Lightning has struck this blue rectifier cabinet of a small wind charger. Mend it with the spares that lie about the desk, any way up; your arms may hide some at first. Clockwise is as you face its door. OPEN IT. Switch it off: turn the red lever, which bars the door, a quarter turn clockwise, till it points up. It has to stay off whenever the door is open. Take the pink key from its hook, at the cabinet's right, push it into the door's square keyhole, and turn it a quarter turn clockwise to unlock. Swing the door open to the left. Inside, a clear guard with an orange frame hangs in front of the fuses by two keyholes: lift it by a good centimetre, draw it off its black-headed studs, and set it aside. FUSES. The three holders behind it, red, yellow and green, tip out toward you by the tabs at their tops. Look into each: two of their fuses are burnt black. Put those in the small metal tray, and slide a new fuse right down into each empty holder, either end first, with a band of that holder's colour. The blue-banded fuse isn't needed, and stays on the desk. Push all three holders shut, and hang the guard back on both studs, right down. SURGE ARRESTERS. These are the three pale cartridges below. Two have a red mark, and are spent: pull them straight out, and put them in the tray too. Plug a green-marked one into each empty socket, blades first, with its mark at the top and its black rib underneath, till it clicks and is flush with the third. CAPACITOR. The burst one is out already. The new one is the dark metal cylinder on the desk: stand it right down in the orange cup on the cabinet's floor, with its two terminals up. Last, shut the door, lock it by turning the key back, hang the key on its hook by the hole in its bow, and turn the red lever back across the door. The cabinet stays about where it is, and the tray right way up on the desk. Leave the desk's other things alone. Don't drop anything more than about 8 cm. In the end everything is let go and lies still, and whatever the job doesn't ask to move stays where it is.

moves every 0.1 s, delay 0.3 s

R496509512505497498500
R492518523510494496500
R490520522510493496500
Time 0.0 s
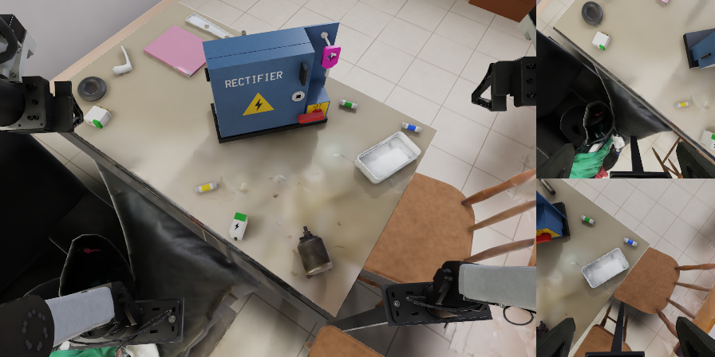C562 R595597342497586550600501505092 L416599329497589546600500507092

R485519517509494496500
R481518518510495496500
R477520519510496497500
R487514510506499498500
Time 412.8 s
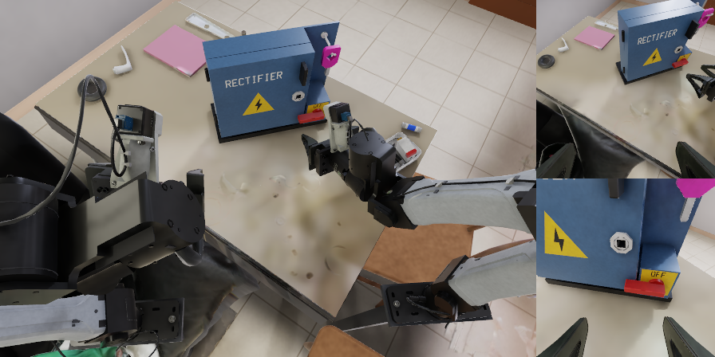C562 R528643357460530587591499542077 L464599307510558581599499488092

R511472495505504504500
R510476497505504504500
R509478498505503504500
R509479498504503503500
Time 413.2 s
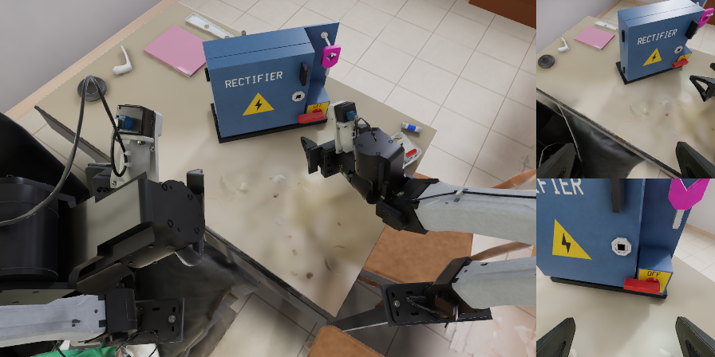C562 R529639354461530587591498542092 L464599307510558581599499488092

R509479497504503503500
R509476497505503503500
R508476498505503504500
R508478500505503504500
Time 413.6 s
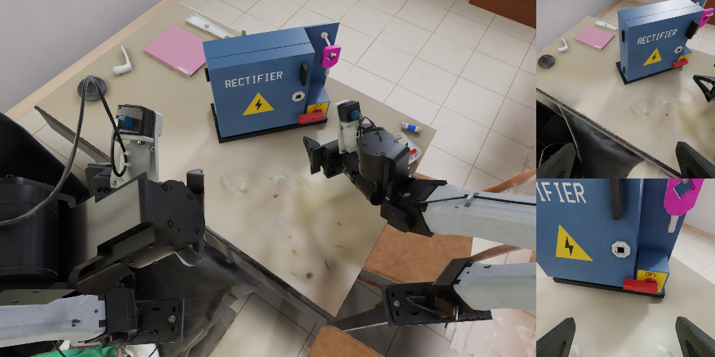C562 R530637353461530587591499542092 L464599307510558581599499488092

R507481501505503504500
R506482502505503503500
R506483502505503503500
R506483502505503503500
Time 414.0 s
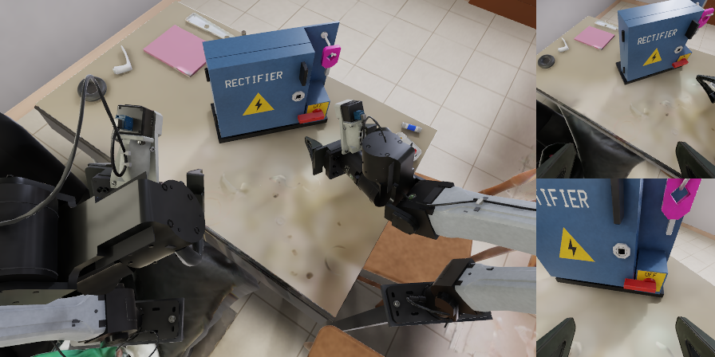C562 R530635351461530587591499542092 L464599307510558581599499488092

R506486502504503503500
R504491501503502502500
R503496501
R502499501
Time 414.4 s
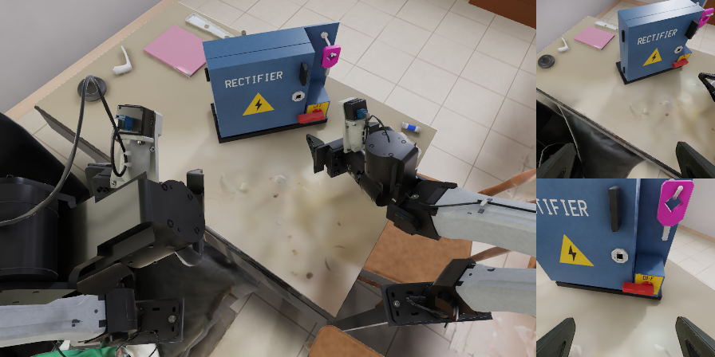C562 R531633352461528588591499541092 L464599307510558581599499488092

hold
hold
hold
hold
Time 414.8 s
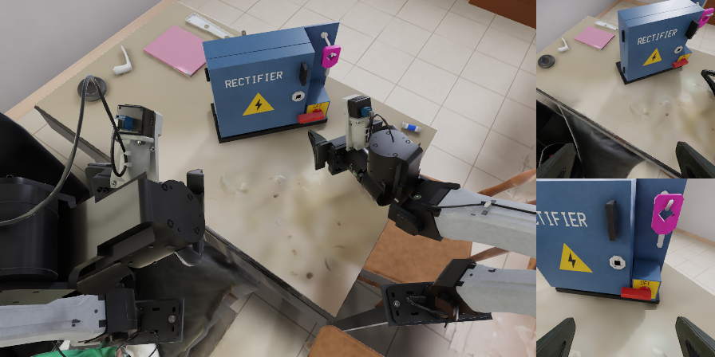C562 R532630352462525589592500539092 L464599307510558581599499488092

hold
hold
hold
hold
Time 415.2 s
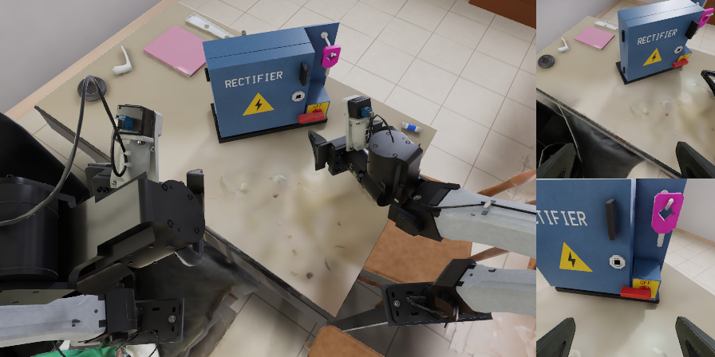C562 R532631352462525589592500539092 L464599307510558581599499488092

hold
hold
hold
hold
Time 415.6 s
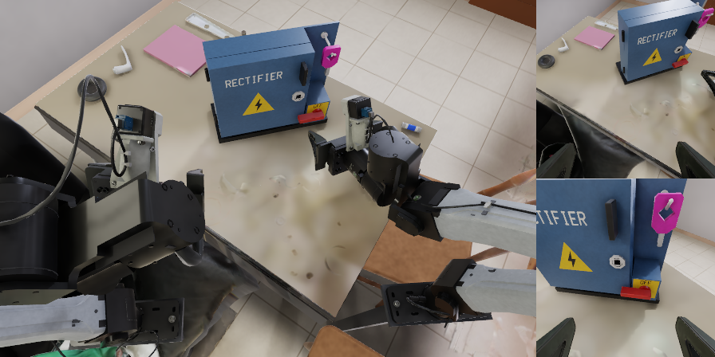C562 R532631352462525589592500539092 L464599307510558581599499488092

done
